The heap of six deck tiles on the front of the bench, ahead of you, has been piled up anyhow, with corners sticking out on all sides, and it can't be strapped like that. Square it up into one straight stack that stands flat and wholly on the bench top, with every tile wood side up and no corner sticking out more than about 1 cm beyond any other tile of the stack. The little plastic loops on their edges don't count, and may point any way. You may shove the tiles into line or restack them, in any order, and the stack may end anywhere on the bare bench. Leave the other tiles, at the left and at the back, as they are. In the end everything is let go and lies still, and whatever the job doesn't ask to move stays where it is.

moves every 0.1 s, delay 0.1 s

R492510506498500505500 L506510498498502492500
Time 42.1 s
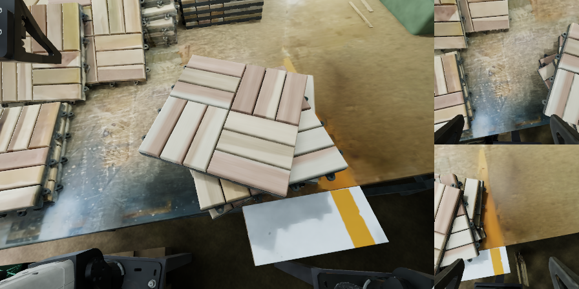C562 R578545300499589546600502498094 L430544306501589546600500498094

R484520512496499510500 L512521497496503484500
R477530518494499515500 L518528496495505477500
R472532522494499519500 L522527496497506474500
R469530524495500520481 L526523498499508472480
R468527524497500521481 L528522498500508471480
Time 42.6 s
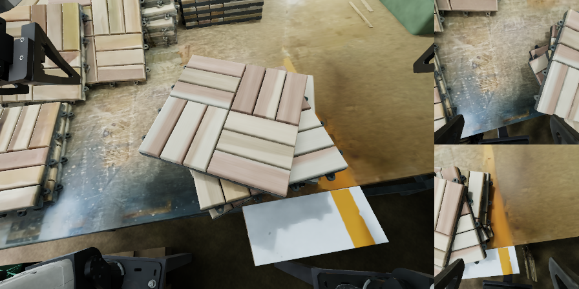C562 R572556304488592536599514497085 L434557303521591536597478499084

R467526524497500521471 L528520499500508471471
R467527523496500521480 L528520499500508470481
R466527524496499521471 L528521500500508469472
R466527523496499522481 L528522499499508469480
R466527523496499522472 L528520499500508469471
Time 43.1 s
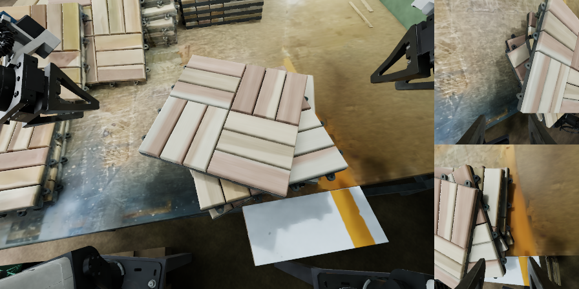C562 R561569312468590529594534495038 L442570301552581529585447497037

R466526522495500522480 L528519498500507469480
R467524521495500521478 L526516498501506470478
R469520518496499520487 L523512498501505472487
R473516515497499518495 L520507500502504476500
R479508509498499514500 L515499501503502482500
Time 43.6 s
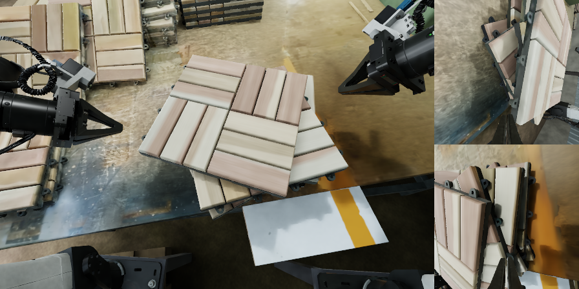C562 R552580319451584523585551491003 L450581299575563520565424496001

R481506507498499512500 L513497500503501484500
R482506506498499511500 L512497500502501485500
R482508505497499511500 L512499498500501484500
R483509503496499510500 L511499498500501485500
R484508502497499510500 L511498498500500486500
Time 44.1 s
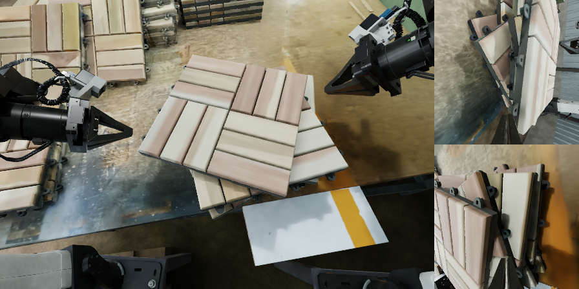C562 R549583322445581522581558491003 L453584299582554518556417494001

R485507502497499509500 L510497498500500487500
R485507502497499509500 L510497498499500487500
R485507502497499509500 L509497499499500488500
R487505500497499508500 L508495498499499489500
R489502499497499507500 L508492498500499491500
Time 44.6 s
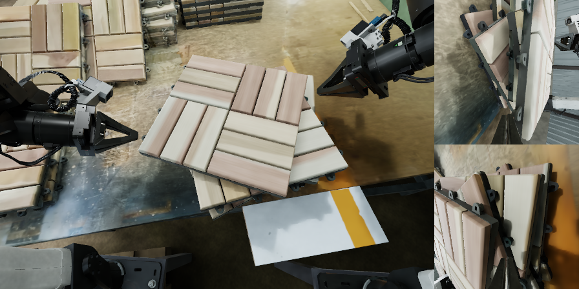C562 R547585323441578521578561490003 L454587299586549517550414493001

R490501498497499506500 L507491498500499492500
R490501498497499506500 L506491499499498492500
R491500498497499506500 L506491499499498492500
R491500498498499506500 L506491499499498493500
R492500498498499505500 L505492498499499494500
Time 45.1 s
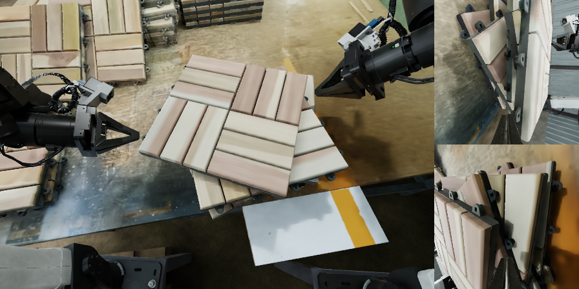C562 R546586323439577520577563489003 L455586299587546518548412493001

R494499498499499503500 L504494498498499495500
R497500498 L503496497497500496500
L502498497497500498500
L501499497
L500499498
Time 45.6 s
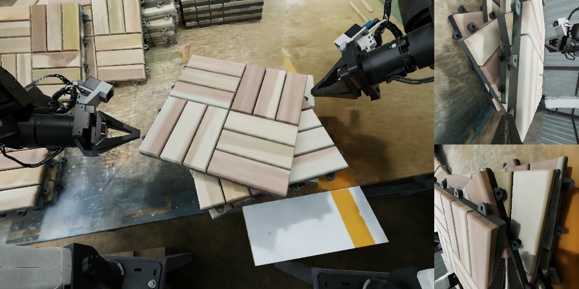C562 R544585323437575519575566490003 L456584299589542518544410493001

hold
hold
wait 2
R497500501501499499500 L504499499500502501500
R492500503502497499500 L509498497500504500500
R490500504503496499500 L511498496500505500500
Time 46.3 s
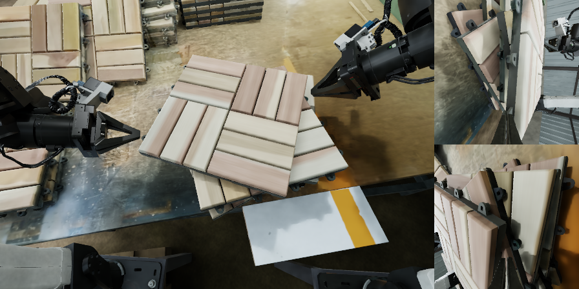C562 R543585323437575519575566490003 L456584298589542517544410494001

R489500505503496499500 L511498496500505500500
R495499508504498498500 L509499494500503500500
R499497511504499498500 L507499492
R501497515504500498500 L509499487499501500500
R501497518504500498500 L511498484
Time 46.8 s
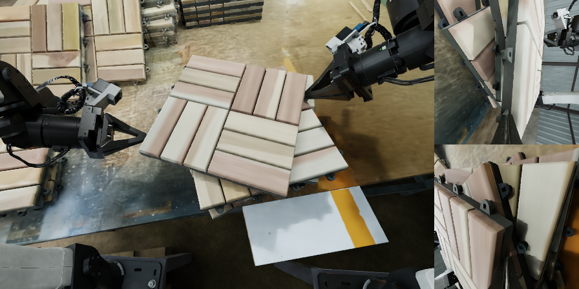C562 R541587323436576516575565491003 L460584296590541513542410494001

R502494521505500499500 L513499481499501500500
R502494521505500499500 L514500481
R500493521505500499500 L515501481499502500500
R499492520505500500500 L515501482499502499500
R498491520505500500500 L516501482
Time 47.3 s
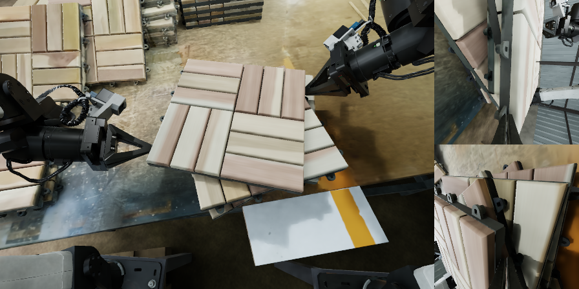C562 R542588327437576516576565491002 L464584289591540512541409496001

R497491520505500500500 L516501483499501499500
R496491519505500501500 L517501484500501499500
R495491518505499501500 L517501485500501499500
R494492518505499502500 L517502486501501498500
R492492518505499502500 L517502486
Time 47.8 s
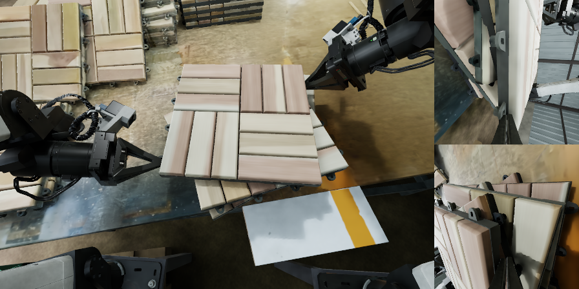C562 R542588332438576517576564491002 L470584281592538509538408498001

R491492517505499503500 L516502488502501498500
R490491518505499503500 L517501489502501498500
R490489518505499503500 L517501490502501497500
R489488518505499504500 L516501491503500497500
R490486515506499503500 L511500497503499497500
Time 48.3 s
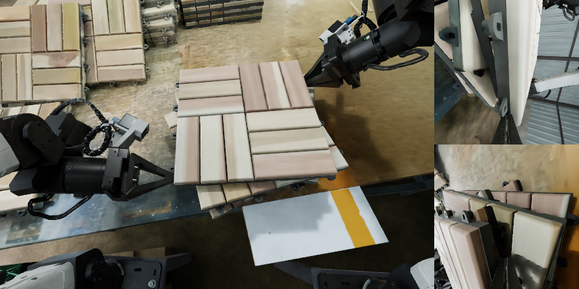C562 R541590335437576517575565490002 L477585274593535507536407498001

R489486513506498504500 L510500499503499498500
R489486513506498504500 L510499501503499497500
R488486513505498504500 L511500500505500498500
R488486512505498504500 L509499501505500498500
R487486511505498504500 L509499502505500498500
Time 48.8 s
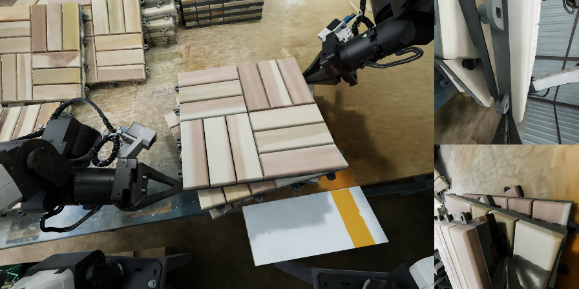C562 R541590337436575518575566490002 L481585271594534507534406499001

R487486511505498504500 L508498503505500498500
R487486511505498504500 L509498502505500498500
R487486510504498504500 L507497504505500498500
R488486508504498504500 L505497506505500498500
R488486507504498504500 L503497507506500499500
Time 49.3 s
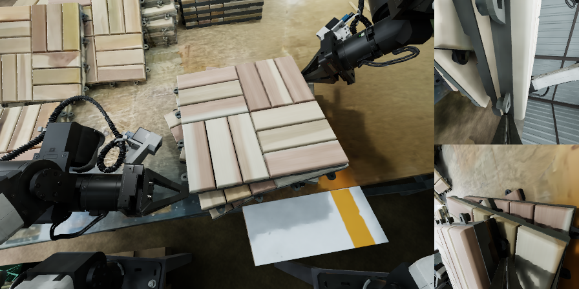C562 R540590338436574518574566490002 L483585269594532506532405501001

R488486507505498504500 L502497508507500499500
R488486506504498504500 L502497508507500499500
R489486506504497504500 L502497508508500499500
R491488504503498503500 L501497507508500500500
R494492501502498503500 L501497507507500500500
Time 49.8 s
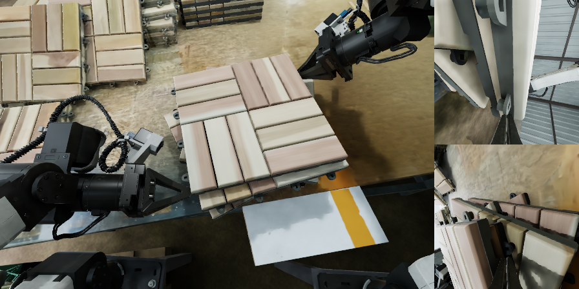C562 R538588340434573520573568494002 L483586269595531506531405501001

R497496498 L500497507507500500500
R498497498 L500498507506500500500
R498498497 L500498506505500500500
R499498498 L500498504504500500500
R499499498 L500499503
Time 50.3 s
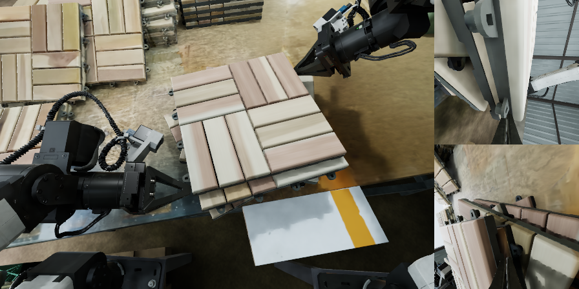C562 R538587341433571521572569495002 L484585270595531508531405497001

R500499497 L500499502
R500500497
R500500497
R500500497
R505499500 L495499499
R510499502500500500500 L490499498
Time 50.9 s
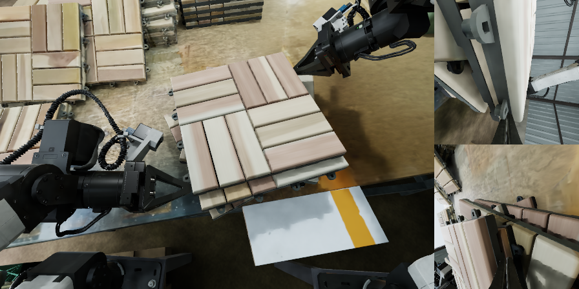C562 R537587341433571521572569495002 L483585271595531508531405495001

R518498505 L483498495
R528501507 L477495491497501500500
R533503494505500497500 L479494494494499499500
R537506479510499494500 L484493497493498498500
R537508469512499492500 L489492499492498499500
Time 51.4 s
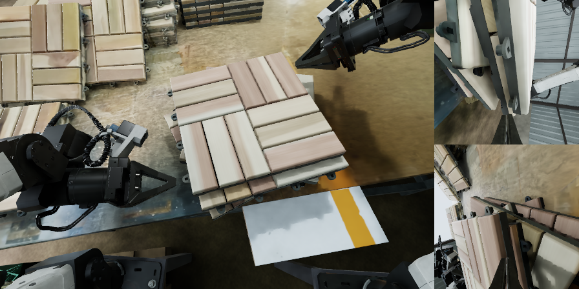C562 R540584338427566518567574498002 L475586274594531513532405493001

R536497468519498490500 L489494506490497499500
R536491473525497490500 L489495510488495499500
R534494476525497489500 L490496510487495499500
R535500475524497489500 L490497512486493499500
R535504473524497489500 L490498515485492498500
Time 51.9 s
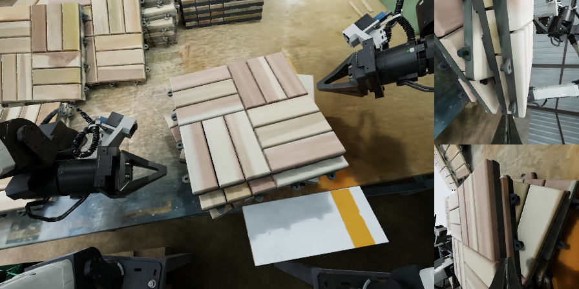C562 R547582322427563526567573514002 L472584280594530518531405498001

R533505474522497489500 L490500516485492499500
R533505472523497488500 L490501520486492498500
R531505470524496488500 L490502523487491498500
R529507471521497489500 L491502521488491498500
R528508469521496489500 L491502524488490498500
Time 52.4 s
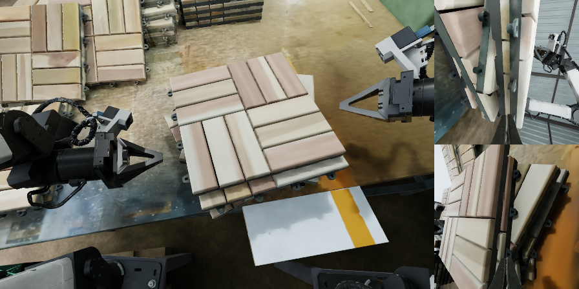C562 R555581309427556538568566533002 L469585287592531523530405509001

R527509465522495488500 L491502527488490498500
R522510466518496489500 L492501525489491497500
R519511462518495489513 L492502528488491497500
R516512458519494490513 L492504531488490496500
R513513463514495491507 L493503525490492496500
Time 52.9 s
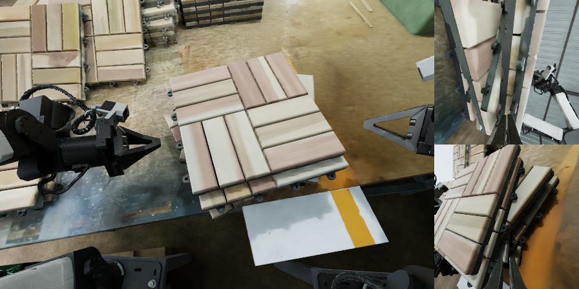C562 R563581299427548549569551552014 L466586296590532531526406521001

R506513462515494491520 L494503528490492496500
R501512459518492491520 L495504531489492495500
R491515458520492491510 L498505537489492492500
R483515462519492491500 L499505538490492491500
R481513472514492492500 L499502531493493493500
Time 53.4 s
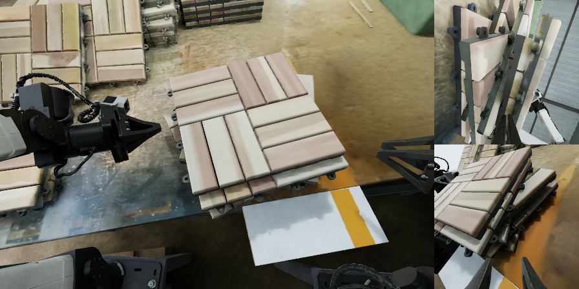C562 R563584287427538556568533566034 L465588307588530537518407531001

R482510482511494492500 L501501524494495493500
R483510488508496494500 L503502517494496493500
R483512490505498495500 L505506513493498493500
R487513493504498494500 L505508510493498494500
R492513495502499495500 L504507508494498495500
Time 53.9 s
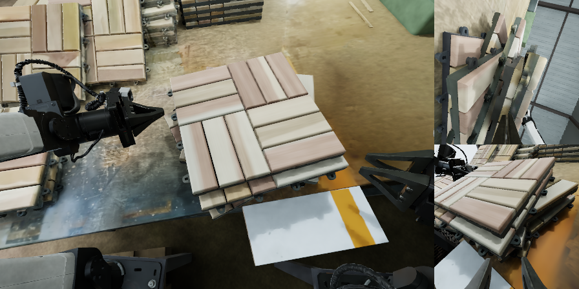C562 R555584283424531557564519574034 L466587316588525540511406533001

R494514496501500496500 L503507506495499495500
R494515496499501496500 L503508506495499496500
R494515496499501496500 L502509506494499496500
R495514497499501495500 L503509504494499496500
R499514497497502496500 L502509502495499497500
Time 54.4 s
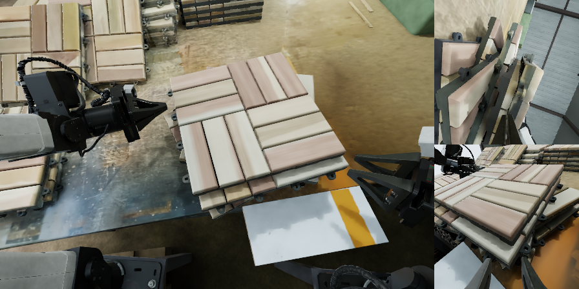C562 R551585283423528558563513577034 L467587319588521542507406534001

R502513497496502496500 L502509500495499498500
R504513497495502497500 L501509499495500498500
R504514497495502497500 L500510498495500499500
R504514496495502497500 L500510498495500499500
R504514496495502496500 L500510498495500499500
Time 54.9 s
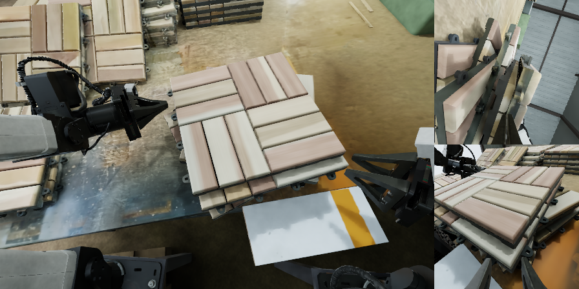C562 R551585283424528558563512577034 L467587319589520542506406534001

R503514496495502497500 L500509498495500499500
R503512497495501497500 L500506498496500499500
R503509498496501497500 L500504498
R502505499498501498500 L500503498
R501503499 L500503498
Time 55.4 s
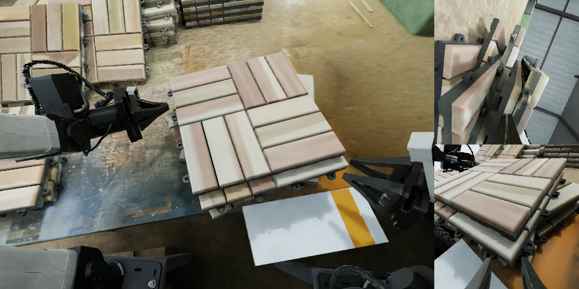C562 R551588282425532558564513576034 L467588319589521541505407536001

L500502498
L500501498
hold
hold
hold
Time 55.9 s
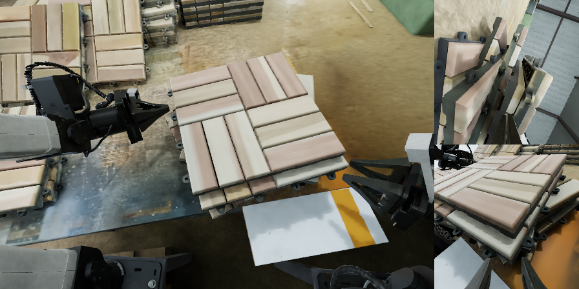C562 R551589282425533558564514575034 L467589319589521541505408538001

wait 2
R496498503503495497500 L504500501502500502500
R492498507507491494500 L508502502503501503500
R491498508508489492492 L511501503504501504500
R492498509509490492492 L510500506505500504500
R495496506506494496495 L507499506505500504500
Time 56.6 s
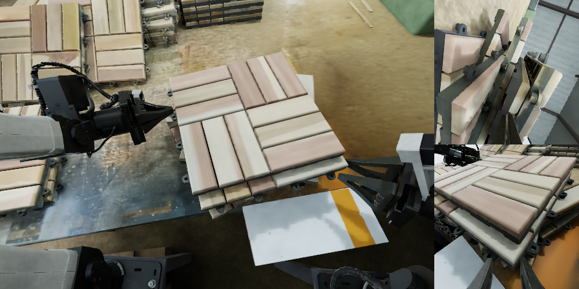C562 R550589283423533555560506580027 L471589317590522537506408539001

R494495502503495500500 L505497506506500503500
R492495499501497502500 L505495515506500503500
R490495497501497502500 L506494523507500503500
R487495495501497502500 L508493533507500502500
R484496493501497502500 L512491541508500503500
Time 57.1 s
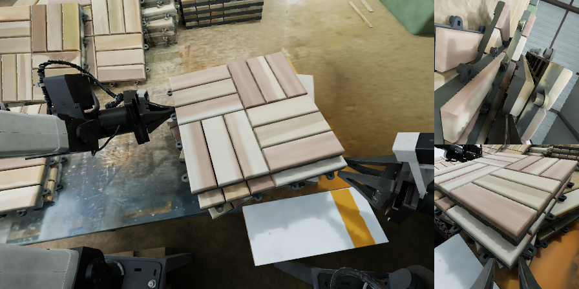C562 R549589283424534555559503581027 L472590319591521535506408539001

R484496493500497503500 L515491541508500503500
R484496493499497504500 L517492537508501503500
R485497494499497505500 L518493533507501503500
R485497495500498505500 L519494531506502503500
R485497495500498505500 L521495529505502502500
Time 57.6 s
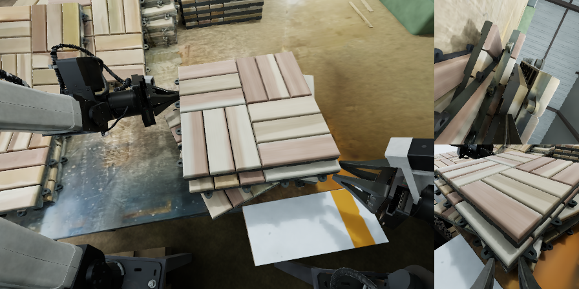C562 R546589281424534555559501580027 L475589330592521534506408538001

R484497496499497504500 L522496528505502502500
R485497497498497504500 L524496526504503501500
R485498497499497504500 L525496524504503501500
R488498498499498504500 L523497518504503501500
R489499498499498503500 L523497514504503501500
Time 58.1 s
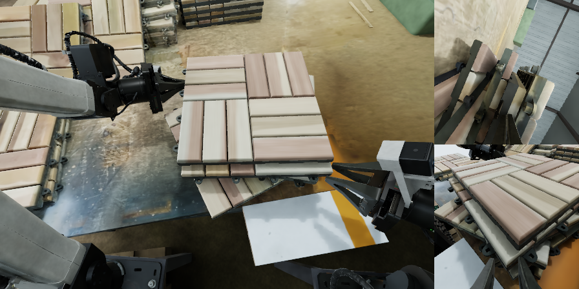C562 R543588280424533556560502580027 L478589338592521533507408539001

R490499499499498503500 L523497513504504501500
R490499498499497502500 L524497513504504501500
R491499498500497502500 L524497512504504501500
R491500499500497501500 L524497509503504500500
R491500499 L524498509503505500500
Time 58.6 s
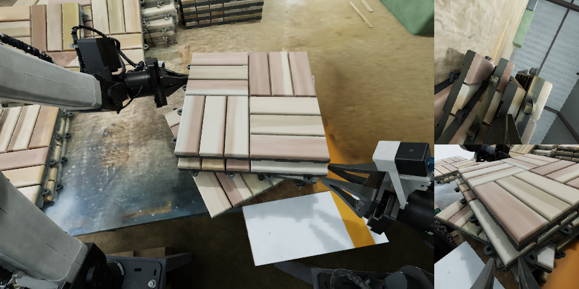C562 R541588280424533556560504580027 L480589342592521533507408539001

R491500499 L525498509503505500500
R493500499 L524498506503505500500
R494500500 L522498503503505500500
R495500500 L521498501503505500500
R495499500 L520497501504505500500
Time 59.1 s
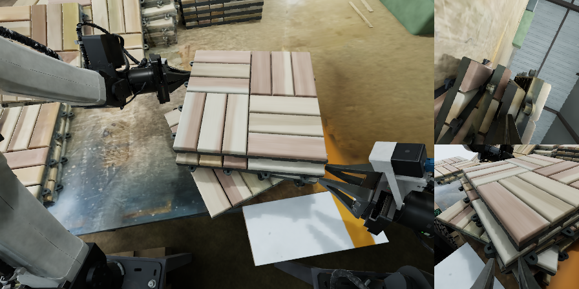C562 R540588280424533556560505580026 L481589344592521533507408539001

R495499500502497500500 L520498500504505500500
R495499500502497500500 L520498500504505500500
R495499500502497500500 L520498500503505500500
R496499500502497500500 L520498500504505500500
R496499500502497499500 L520497500504505500500
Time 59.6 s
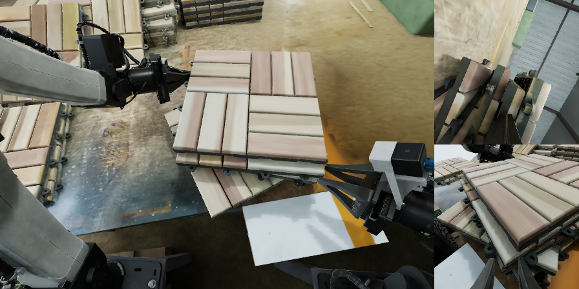C562 R540588280424533556561505579026 L481589344592521533507408539001

R496496500502497499500 L525496501504506500500
R496493500503496499500 L530495502505507499500
R496491500503496499500 L534495503505507498500
R496489501503496499500 L535495502505508498500
R496488501504496499500 L535494501505508498505
R496487501504496498500 L535494499505508498505
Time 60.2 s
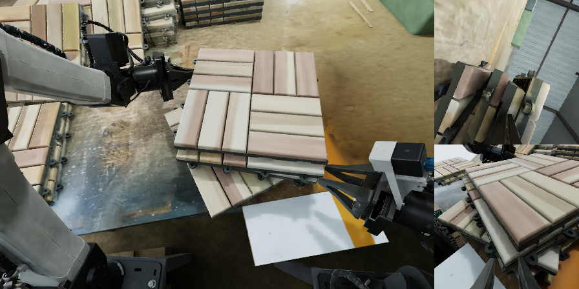C562 R540588280424533556561506579026 L483589347592520533506408538001

R496487501504496498500 L535493497505509498500
R496487501505495499500 L535492496505510497500
R496487501505495499500 L536492495506510497500
R496487501506495499500 L533492493506510497500
R496487502506496499500 L531492492505510498500
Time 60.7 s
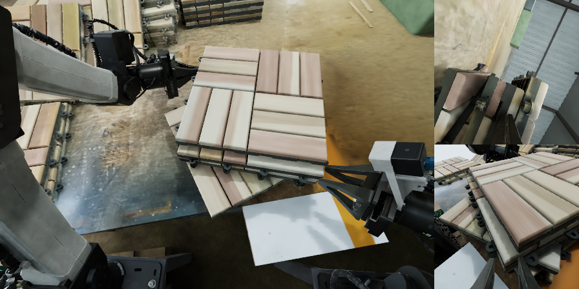C562 R539588279424534555560507579026 L486589348593519533505407538001

R496487502506496499500 L530492491505510498500
R496487502506496499500 L529492491505510498500
R496488502505496499500 L529492491505510498500
R496488502505496499500 L529492491505510498500
R496488502505496499500 L529492491505510498500
R497488502505496500500 L529492491505510498500
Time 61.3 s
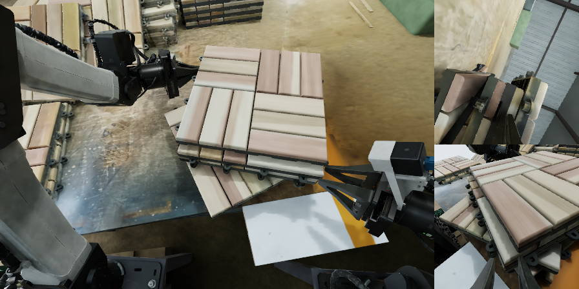C562 R539588279424535555560507579026 L486589349593518533505407538001

R496488502505496500500 L529492490505510498500
R500492498504497500500 L515495495503506499500
R503496494502499500500 L501497499501503500500
R505499492500500501500 L491499502500500500500
R509500485499501501508 L484498504
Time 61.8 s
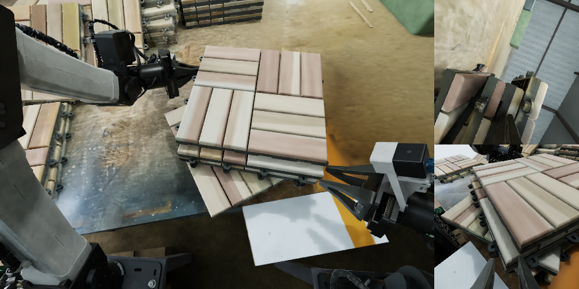C562 R540587278424534555560504580026 L486589348593519532505408539002

R512500480499500501508 L477495507
R517493488493499504505 L474484500502500502500
R518487495487497508500 L474473492503500504500
R516487507483496510500 L478468482502501504500
R515492515480497510500 L481463477504502504500
